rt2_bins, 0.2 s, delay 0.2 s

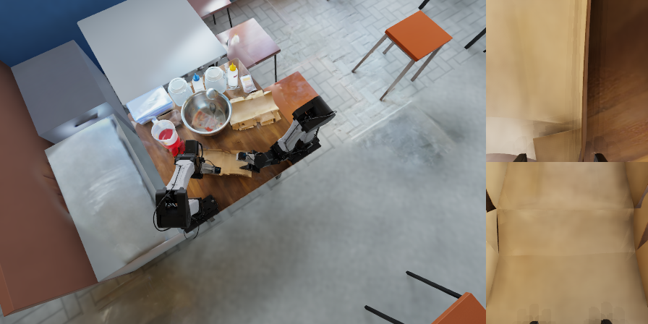R 84 -1 16, 47 62 -63, 80 -60 -1, 41. L 168 198 27, 9 -9 -99, -76 64 -13, 44. Camera -205 188 1128, 25 -17 -95, -55 -84 0

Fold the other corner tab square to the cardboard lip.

0 128 128 128 128 128 128 146 128 128 125 128 128 128 135
